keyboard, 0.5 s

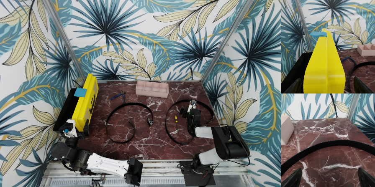R 389 803 489, 23 37 90, 97 -8 -22, 93. L -318 621 289, 1 0 100, 99 13 -1, 84. Camera 891, 2 79 61, 100 -2 0

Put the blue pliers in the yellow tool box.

L> r3
